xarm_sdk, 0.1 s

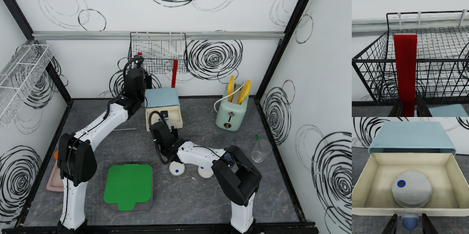R 419 -16 138, 86 10 -50, 11 -99 0, 30. L 596 86 330, 99 2 -11, 2 -100 -6, 18. Camera -132 -48 895, 63 -2 -77, -2 -100 1
right.set_servo_cartesian([419.2, -15.8, 138.3, -179.7, -60.1, 6.1])
right.set_gripper_position(282)
left.set_servo_cartesian([595.6, 86.3, 329.6, -152.0, -82.7, -26.9])
left.set_gripper_position(168)

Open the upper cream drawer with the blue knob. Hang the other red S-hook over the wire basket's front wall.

right.set_servo_cartesian([419.4, -15.8, 138.3, -179.7, -60.1, 6.1])
right.set_gripper_position(0)
left.set_servo_cartesian([588.6, 86.5, 317.0, -153.1, -81.2, -26.3])
left.set_gripper_position(0)
